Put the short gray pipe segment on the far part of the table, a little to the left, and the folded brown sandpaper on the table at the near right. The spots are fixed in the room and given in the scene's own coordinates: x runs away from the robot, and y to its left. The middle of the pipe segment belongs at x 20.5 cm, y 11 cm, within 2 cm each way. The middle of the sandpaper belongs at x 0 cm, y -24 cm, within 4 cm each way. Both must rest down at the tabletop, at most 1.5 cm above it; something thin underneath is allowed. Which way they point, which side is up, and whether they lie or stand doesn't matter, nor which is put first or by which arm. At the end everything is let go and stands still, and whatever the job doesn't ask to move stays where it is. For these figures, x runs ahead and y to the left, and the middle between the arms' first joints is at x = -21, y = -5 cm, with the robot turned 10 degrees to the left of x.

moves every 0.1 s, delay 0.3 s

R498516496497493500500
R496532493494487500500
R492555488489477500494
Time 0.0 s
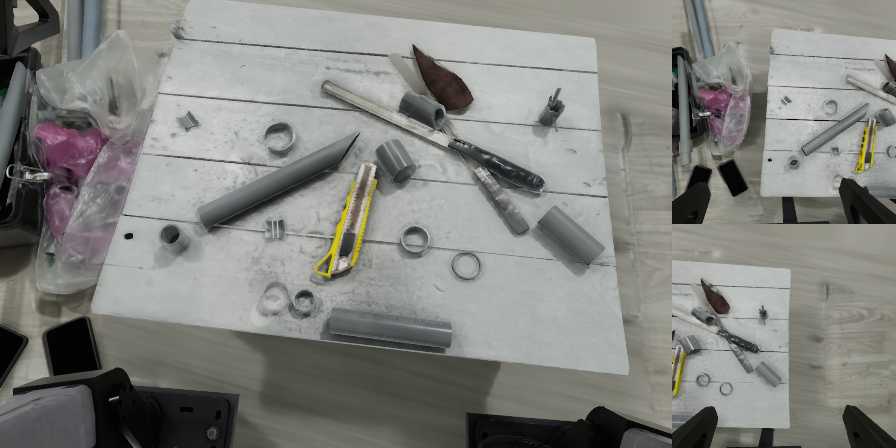C571 R574564302506588547600499491092 L437563310506588547600498491092

R489563485489469500494
R487568485489463499488
R486569486490460498488
R487570489491459496488
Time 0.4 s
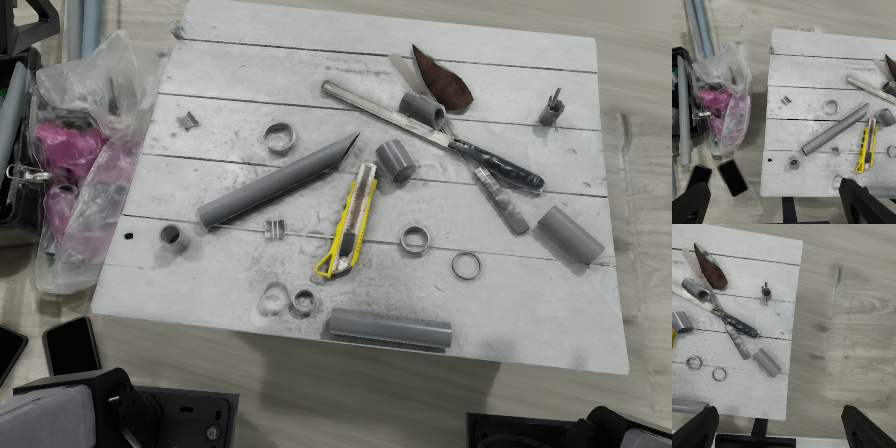C571 R573581298498594533600500506087 L437563310506588547600498491092

R489572490492458495488
R492570494493461494488
R494567496493464493489
R499550501497475494494
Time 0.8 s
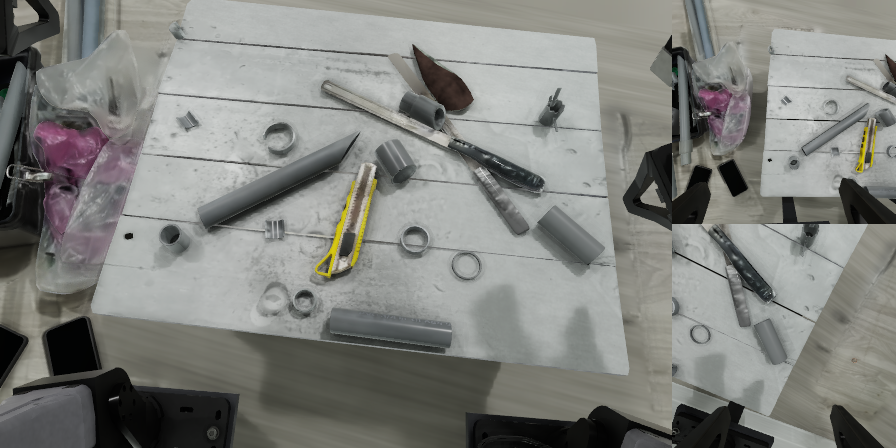C571 R569605291490598515591503541069 L437563310506588547600498491092

R501536503500485495500
R503518504502492497500
R501509503501495498500
R499504500500497499500
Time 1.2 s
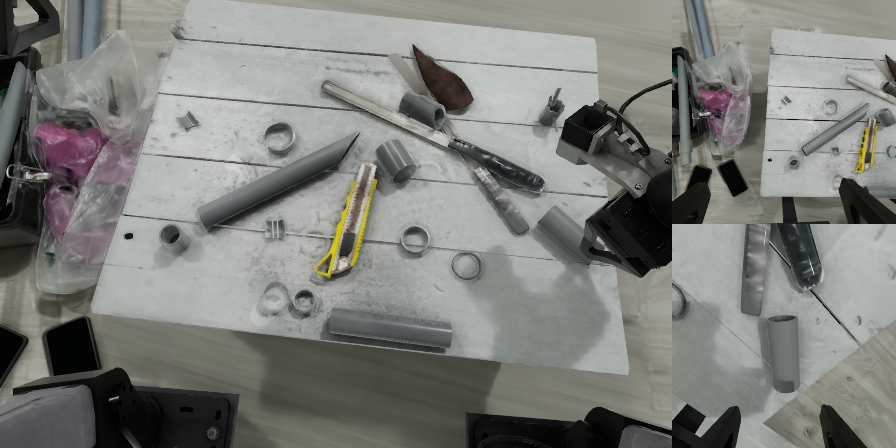C571 R567624289492599506577503564059 L437563310506588547600498491092

R498503497
R497503494497498501500
R497504493497498501500
R497503493497498501500
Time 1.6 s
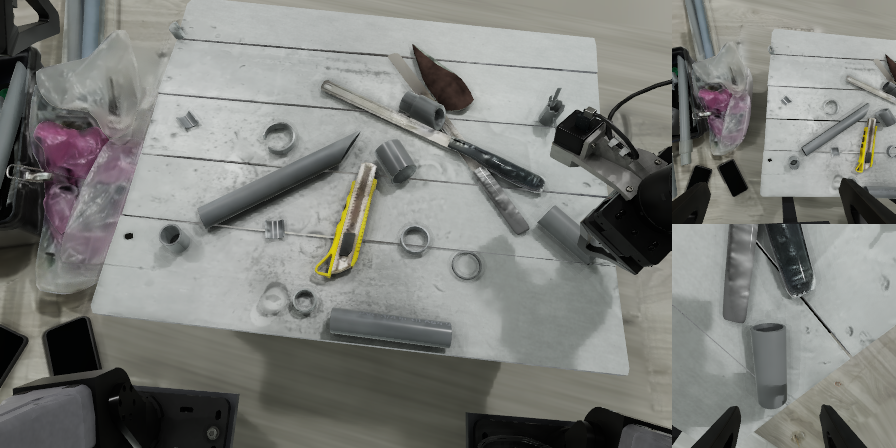C571 R568625292494599510575498566059 L437563310506588547600498491092

R497503493497499501500
R498501495
R498501496
R498501496
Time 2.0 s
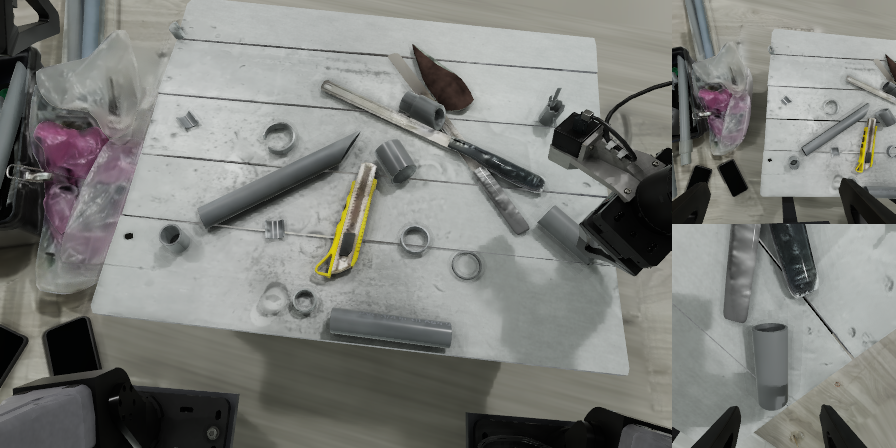C571 R568626291494599509574499567059 L437563310506588547600498491092

R499500496
R499500497
R499500498
hold
hold
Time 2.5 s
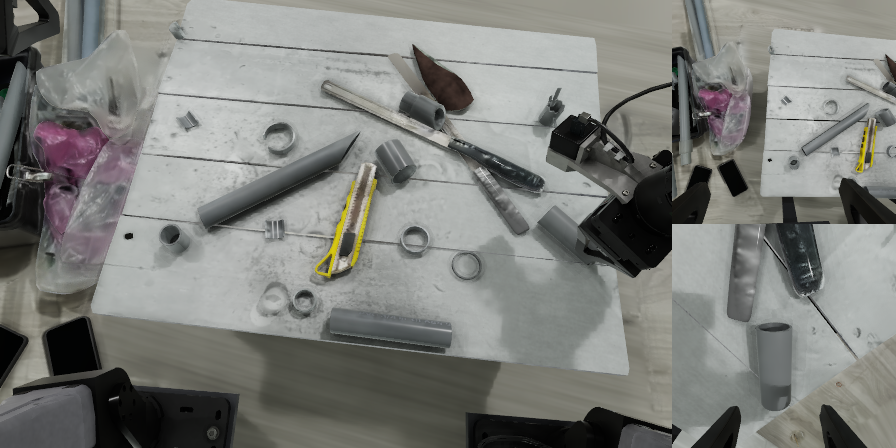C571 R568626290493600507574500567059 L437563310506588547600498491092

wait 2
R499505499
R499511499
R499516500
R500518505
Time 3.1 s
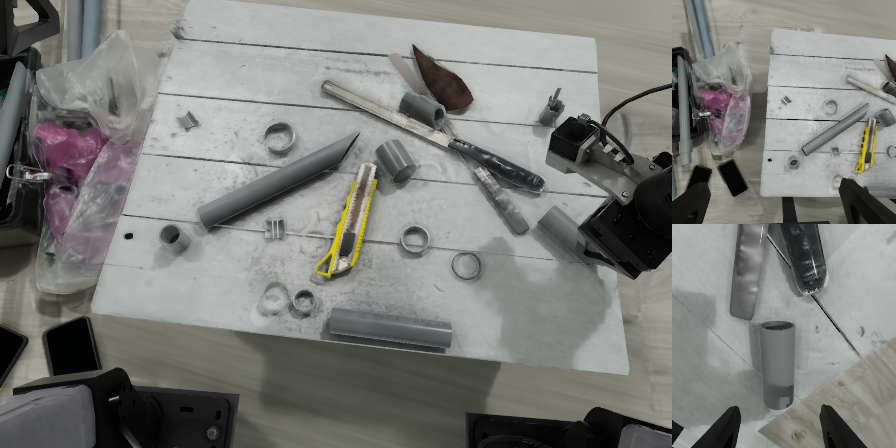C571 R568626290493600507574501567059 L437563310506588547600498491092

R502517510504501499500
R503515512505501499500
R503512513506501499500
R503510513506501499500
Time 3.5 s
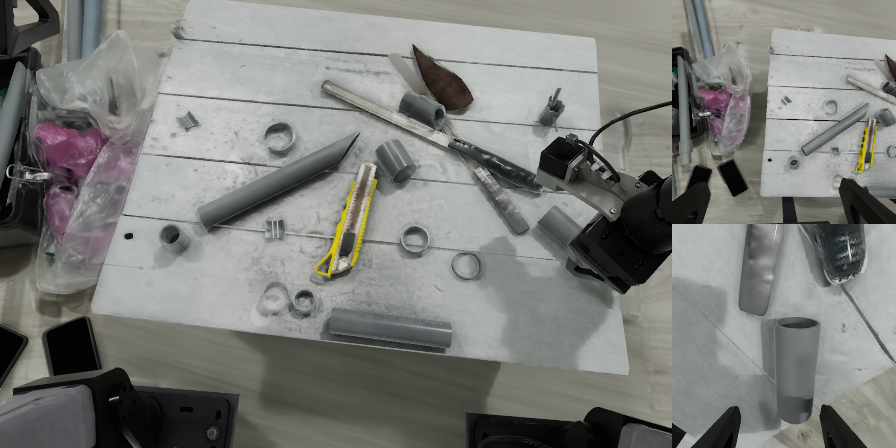C571 R566632286492600502574505567059 L437563310506588547600498491092

R503506512506501499494
R503503512505501499494
R503501511505501499488
R503500510504501499488
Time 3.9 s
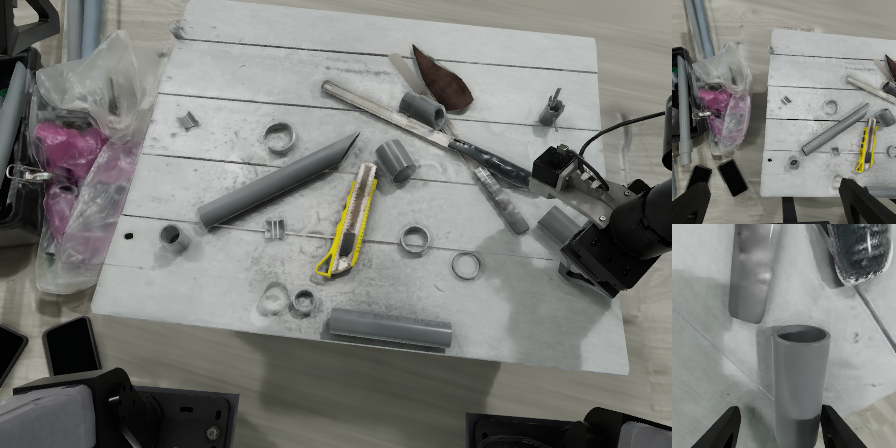C571 R566636286492600503574504567056 L437563310506588547600498491092

R502500510504501499488
R502500509504501499488
R502500508503501499488
R501500506502501500488
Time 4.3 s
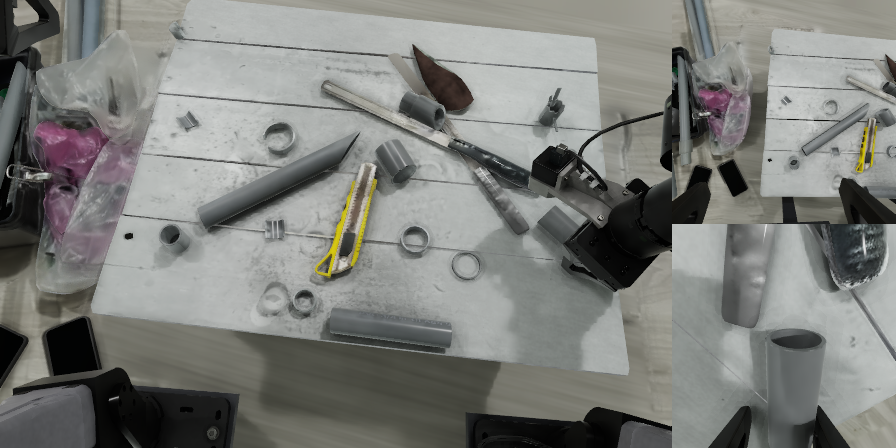C571 R567636287492600504574503567040 L437563310506588547600498491092

R501500503501501500488
R501500502501501500488
R500500502501501500494
R500489501500500500494
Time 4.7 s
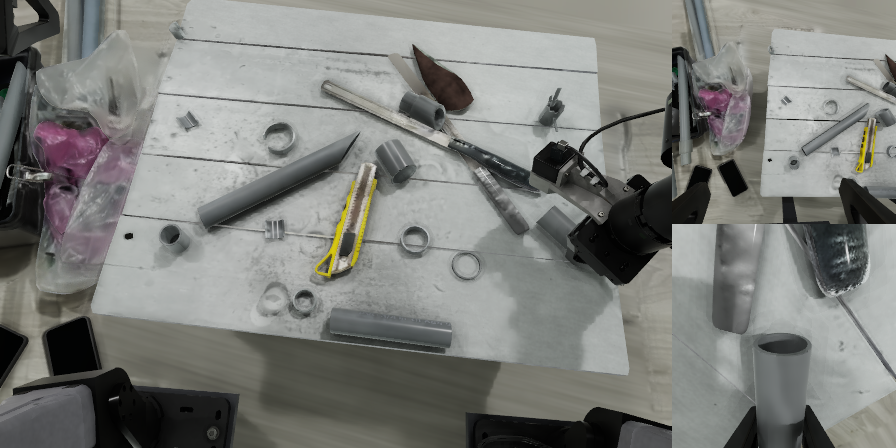C571 R567636289493600506574501567030 L437563310506588547600498491092

R500479501500500500494
R497457505501500500504
R493437506
R474435513501502500500
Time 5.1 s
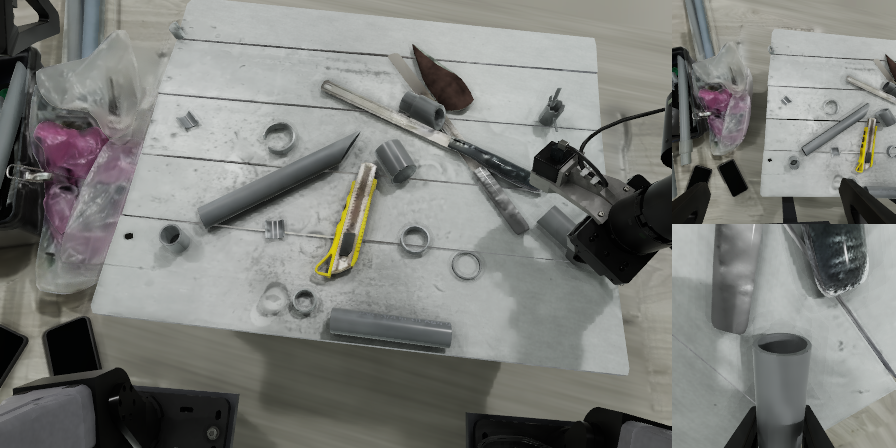C571 R567636289493600506574501567030 L437563310506588547600498491092

R456443516498505501500
R440467517495511501500
R438484520493517501500
R440496525493525500500
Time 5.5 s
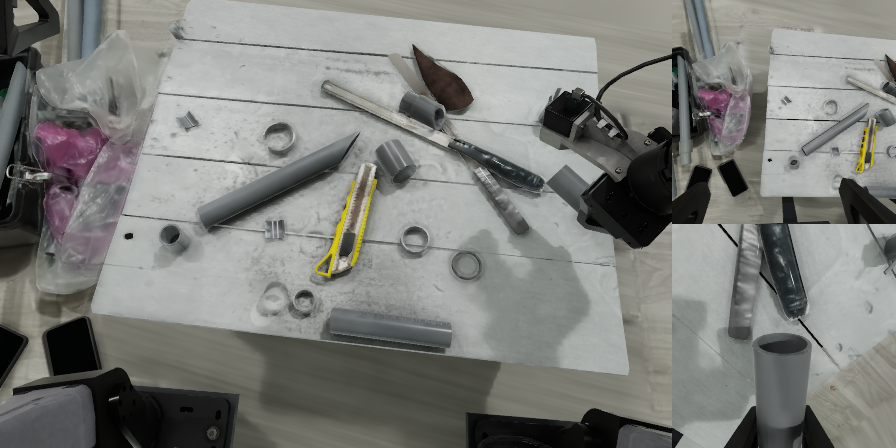C571 R560618298493599513573496568030 L437563310506588547600498491092

R442497530495529499500
R442493536498532498500
R442491538500533498500
R443492538500533498500
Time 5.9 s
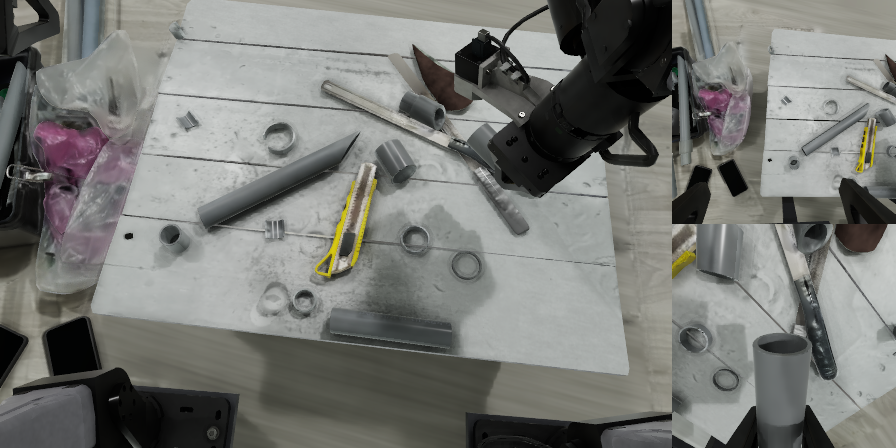C571 R537617307492599507581502559030 L437563310506588547600498491092

R445493537499532498500
R445494536499529497500
R446495535498526497500
R448498532498521496500
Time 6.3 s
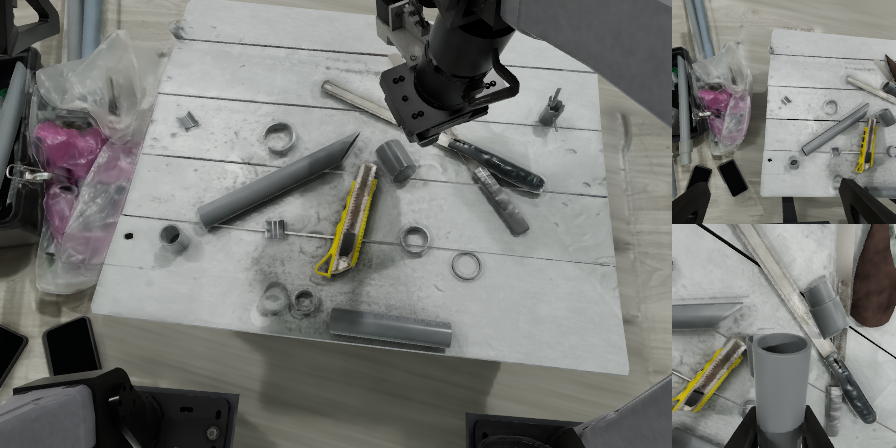C571 R514616322493599510593503536030 L437563310506588547600498491092

R452503529497517496500
R466515519496512495500
R479527510495508494500
R497532498494505492500
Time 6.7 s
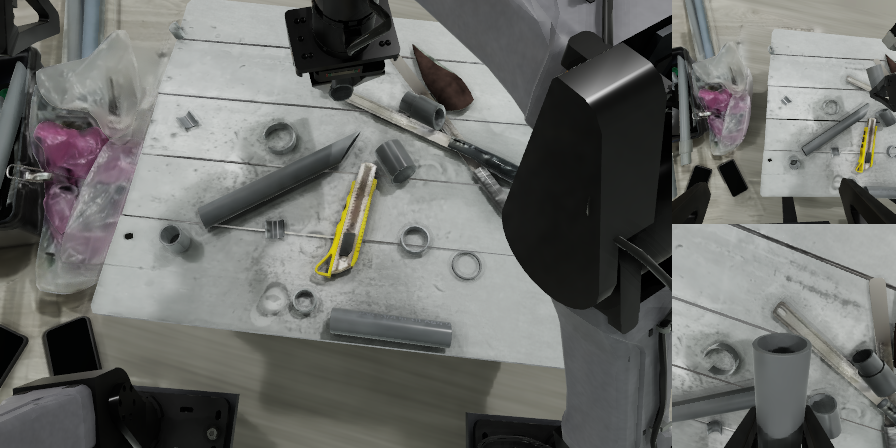C571 R491616337492599513598505518030 L437563310506588547600498491092

R504531497495503493500
R508524496497502494500
R507521499499501496500
R506519501501501497500
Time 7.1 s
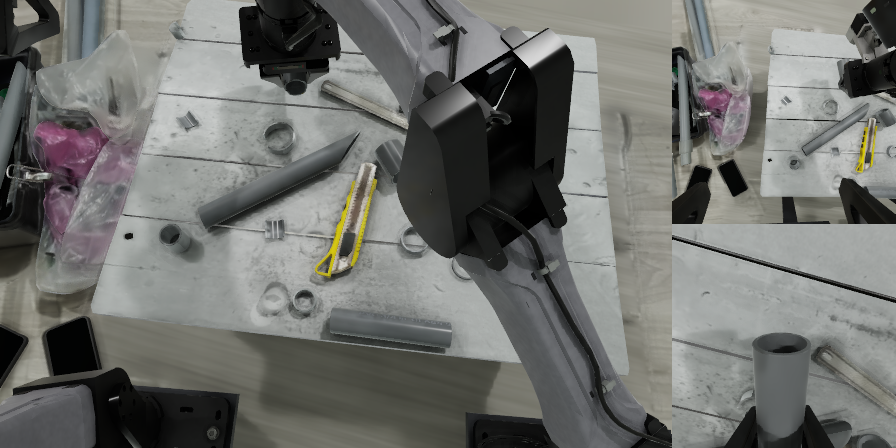C571 R483626340495599509599504512030 L437563310506588547600498491092

R503512505503500498500
R501503507505500499500
R501496509506500500500
R502497506505500499500
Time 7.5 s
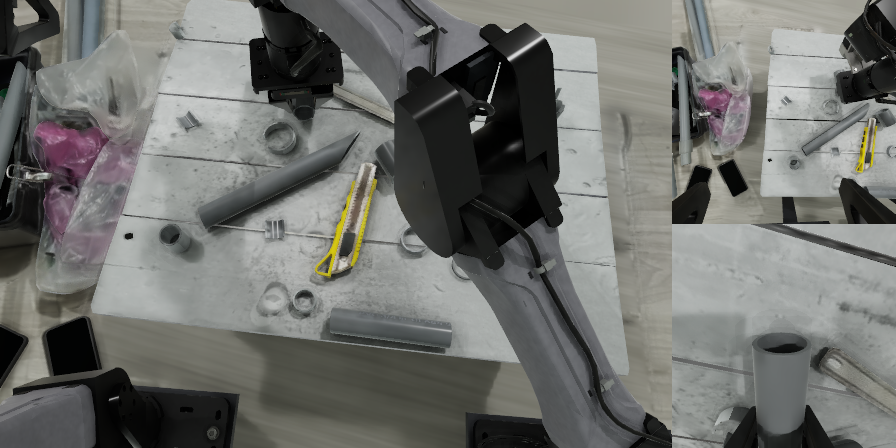C571 R485636337499600503599501511030 L437563310506588547600498491092

R503497505504500499500
R503497505503500499500
R503497505503500499500
R503496505503500499500
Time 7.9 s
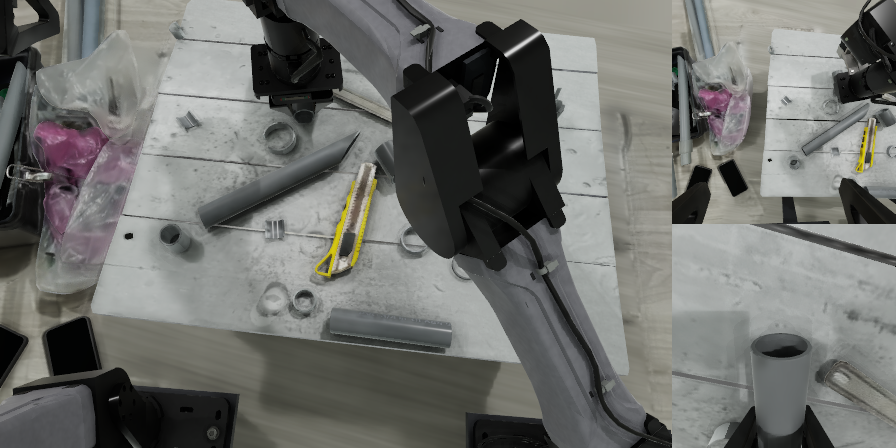C571 R484637338498600506599501511030 L437563310506588547600498491092

R503496505503500499500
R503496505503500499500
R503496505503500499500
R503497504503500499500
R503497504503500499500
R503497504503500498500
R502497504
R502497503
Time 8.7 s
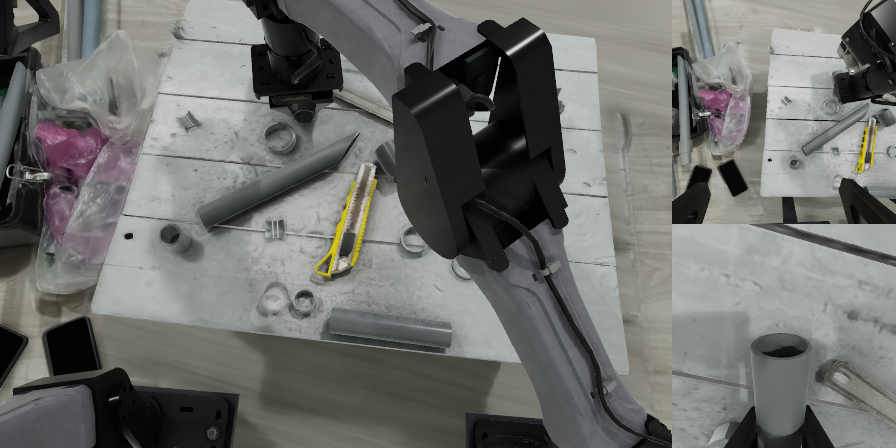C571 R484637338498600506599502511030 L437563310506588547600498491092

R501497500
R500498498
R499498497
R498498498
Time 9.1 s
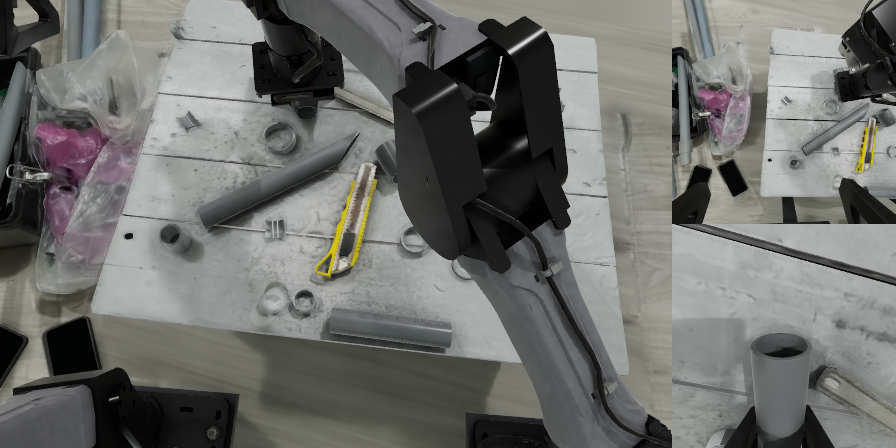C571 R485636340500600510599499510030 L437563310506588547600498491092

R498498499
R498498499
R499499498
R500501496
R500501496
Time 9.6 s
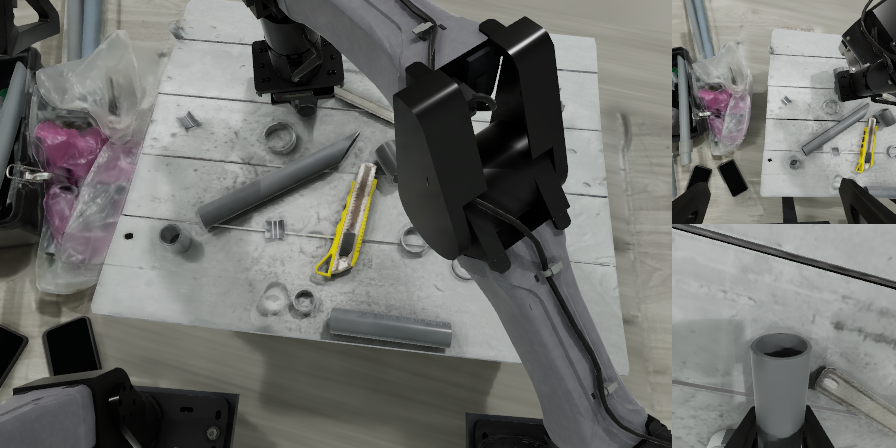C571 R485636341500599511599499510030 L437563310506588547600498491092

R500501496
R500501497
R500501498
hold
hold
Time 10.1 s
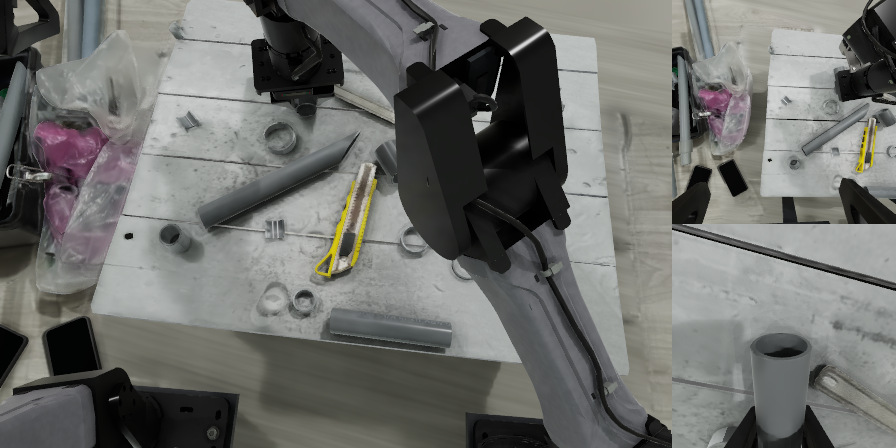C571 R485636340500600510599499510030 L437563310506588547600498491092

hold
R500501500500500501518
R500501500500500500518
R500501500500500500513
hold
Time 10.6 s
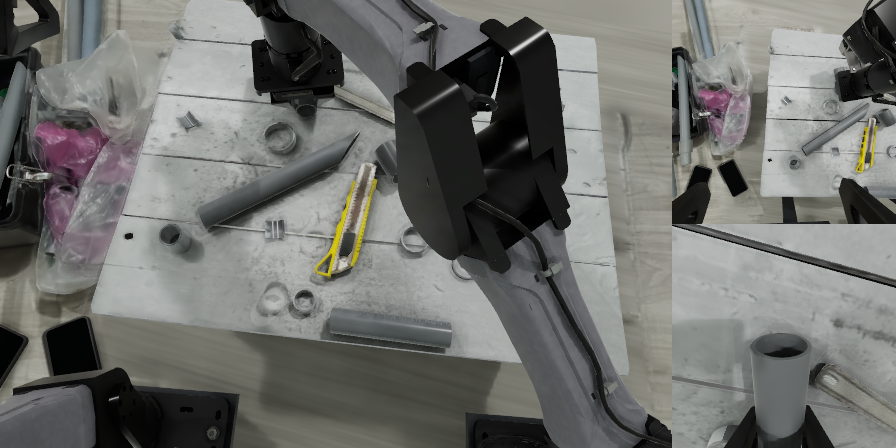C571 R485636340500600509599499511034 L437563310506588547600498491092

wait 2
R500493500
R500486500501500501500
R501471501
R501457501503500502500
R514442505504496503500
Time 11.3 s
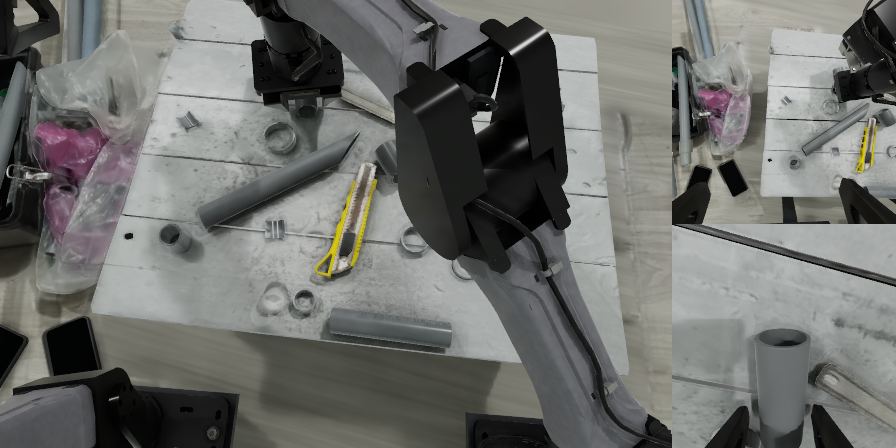C571 R485635340500600509599499511047 L437563310506588547600498491092

R530440504502492502500
R552450506498485501507
R570456515498481501507
R580469516497477500508
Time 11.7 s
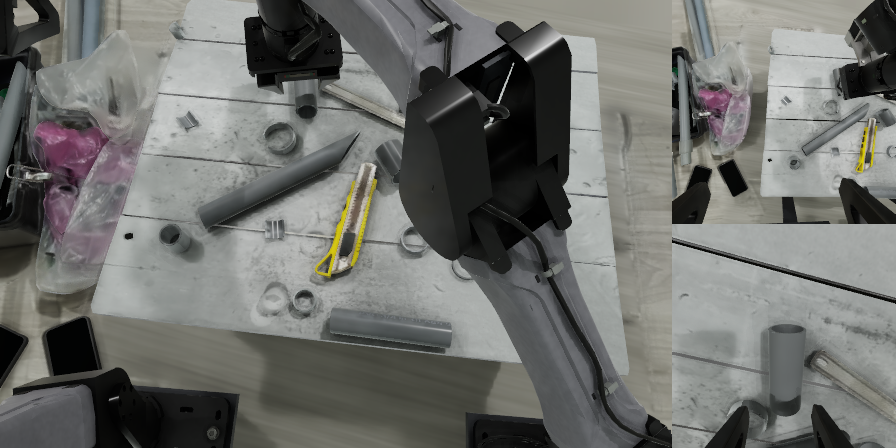C571 R486625340498599511599501514047 L437563310506588547600498491092

R580480514496473499505
R573495510495472498500
R566504507494472498500
R546520505494477499500
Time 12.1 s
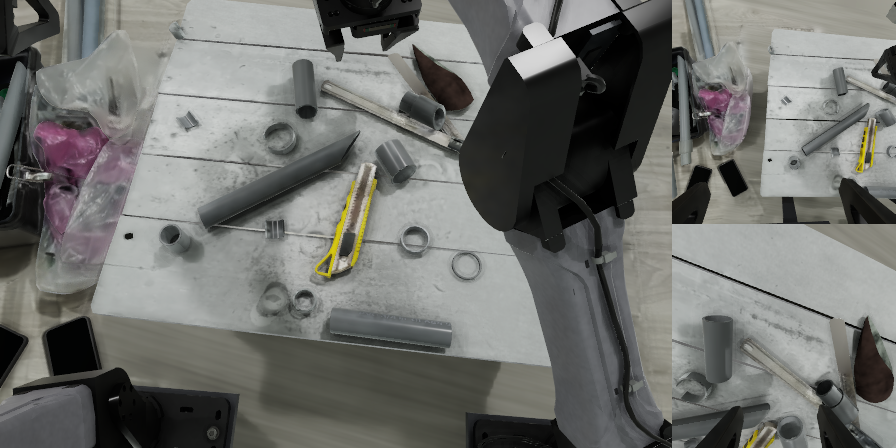C571 R510617348496600508596502527057 L437563310506588547600498491092

R530536502493483499500
R512542499493488500500
R501543499494492500500
R496530503498495501500
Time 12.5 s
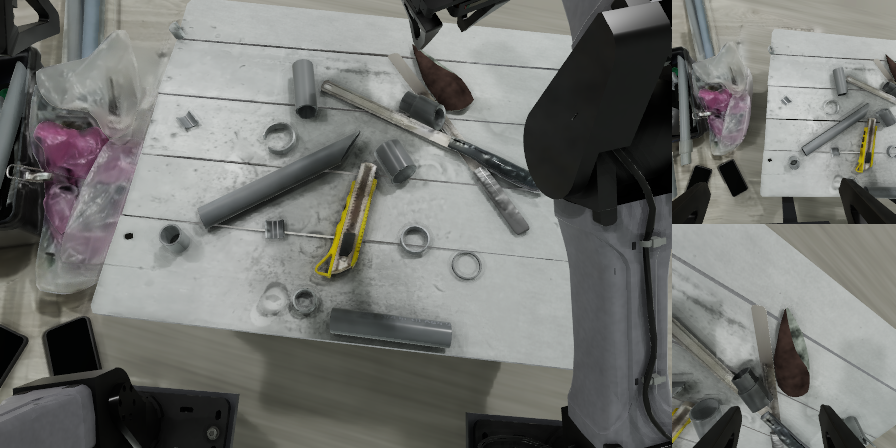C571 R530618351497600502590501544057 L437563310506588547600498491092

R497519505500497501500
R497512505
R497510504
R497510502
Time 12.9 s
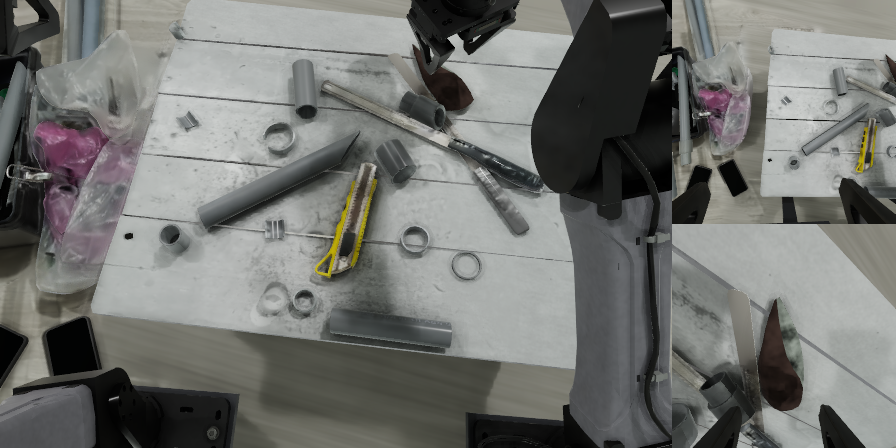C571 R531627349498600497587503549057 L437563310506588547600498491092

R497510502
R497509501
R498508500
R499505499
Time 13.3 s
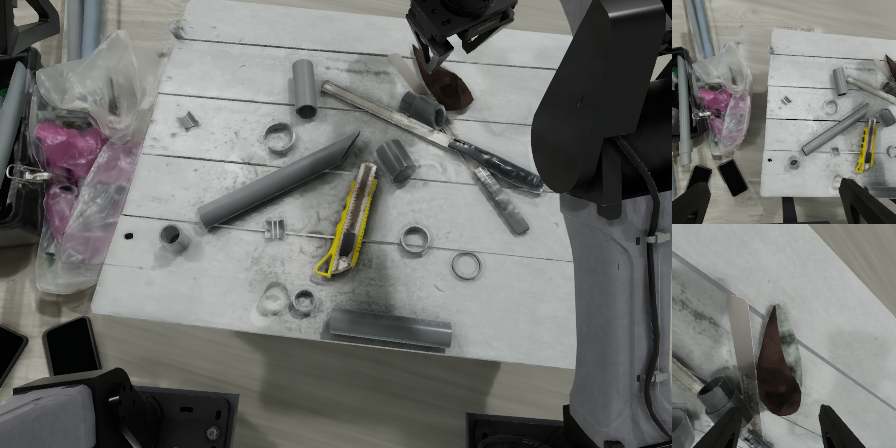C571 R531627350498600498587503549057 L437563310506588547600498491092

hold
hold
hold
R500498499
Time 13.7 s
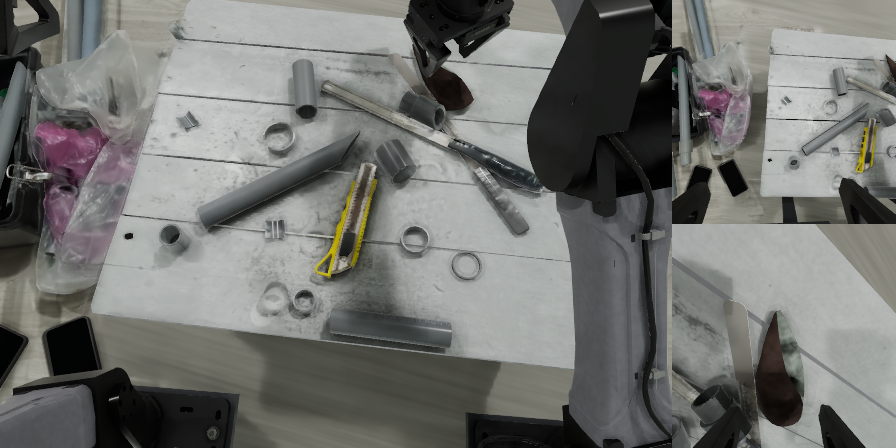C571 R531630350498600497586504550057 L437563310506588547600498491092

R500498499
R500498500
R500497500
R500497501
R500497500
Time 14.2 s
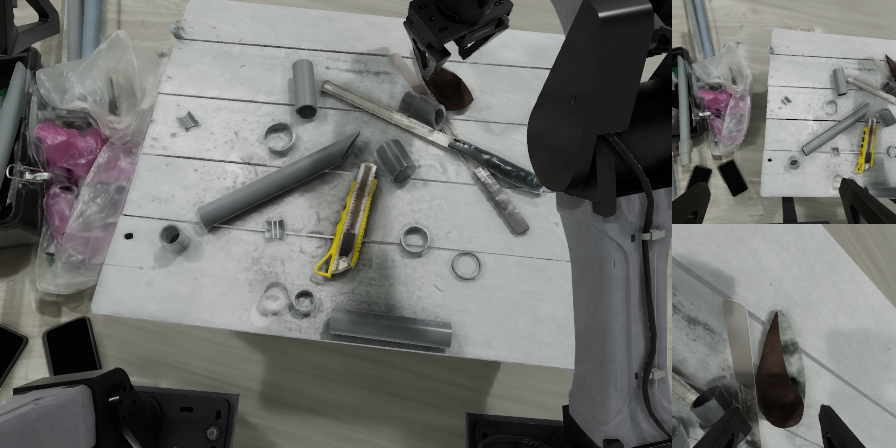C571 R531630350498600497586504550057 L437563310506588547600498491092

R499497501
R499502500
R499507498500499501500
R499512498
R499513499
R499508504503499501500
R499505506504499501500
R499502507504499501500
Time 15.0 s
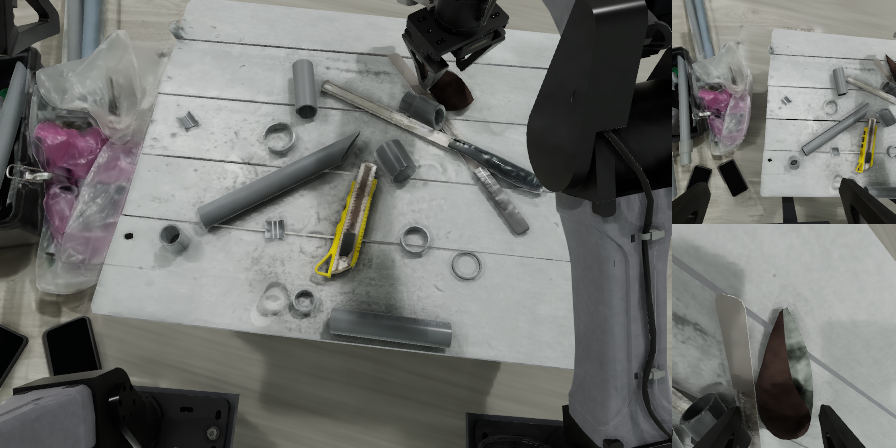C571 R531635348498600493586506550057 L437563310506588547600498491092

R499504505504499501500
R499506505503499501500
R499508505503499501500
R499508505
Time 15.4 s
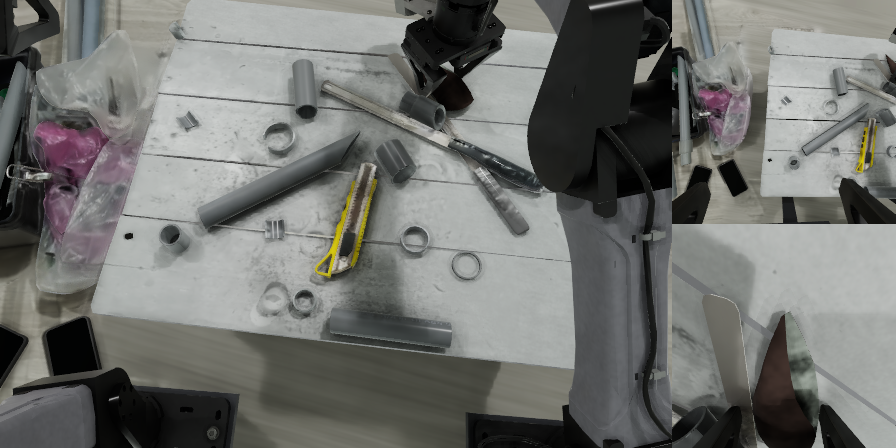C571 R531637348498600493586505551057 L437563310506588547600498491092

R499508505
R499508505502499501494
R499508505502499501494
R499508504502499501488
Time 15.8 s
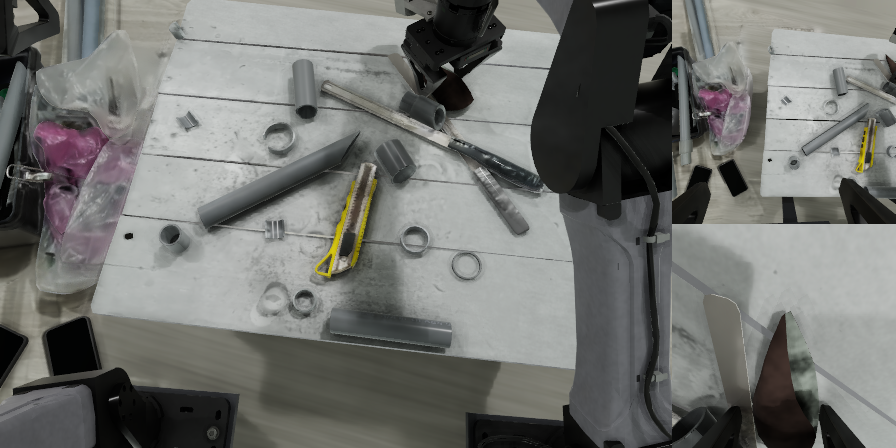C571 R531637348497600494586505551058 L437563310506588547600498491092

R499508503501500501488
R500508503501500501488
R501508502500500500488
R501507501500501499488
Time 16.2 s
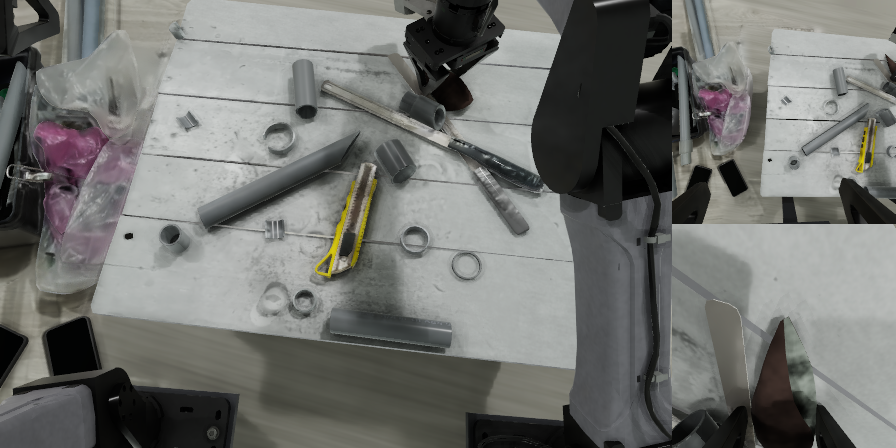C571 R530637349496600496585505552044 L437563310506588547600498491092

R501507501500501499494
R501507501500501499494
R501507501500501499494
R501507501500501500504
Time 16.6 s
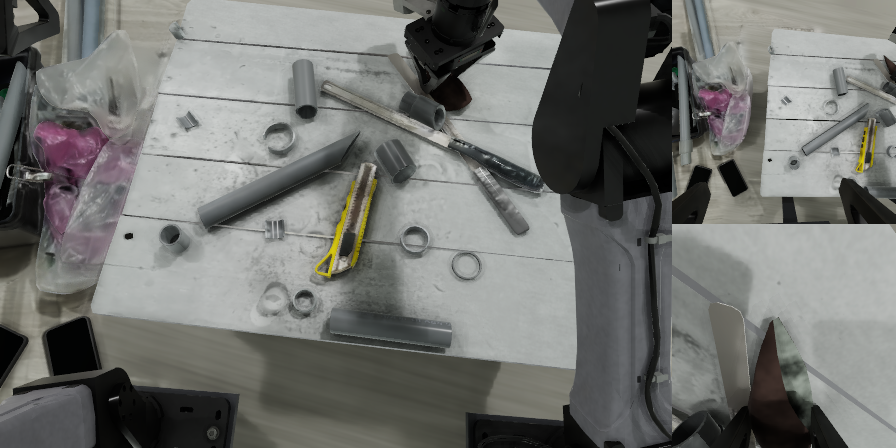C571 R530637349496600496585505552042 L437563310506588547600498491092

R501507501
R501507501
R501507501
R501507501
R501507501
R501507501
R501497501
R501486501
R502463500
R503441499
R510433477
R518440451495502498500
R528461423491504498500
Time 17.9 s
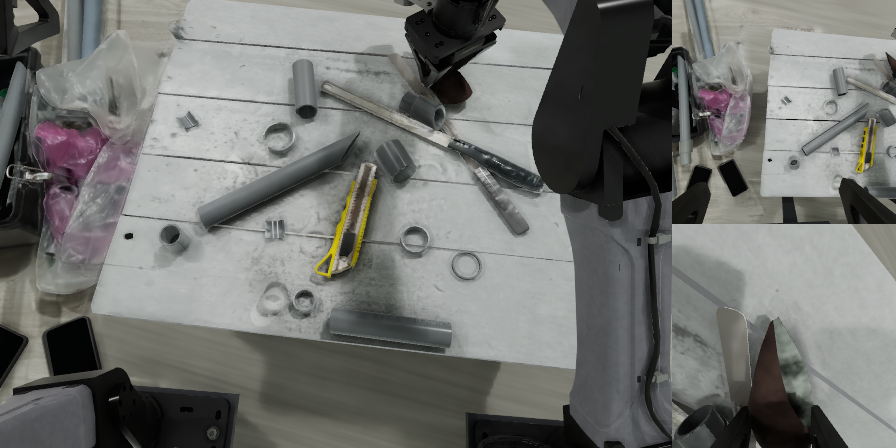C571 R530630352495600501585504552042 L437563310506588547600498491092

R531464419497505499500
R534470425503507499500
R534476436507508500500
R533483442508509500500
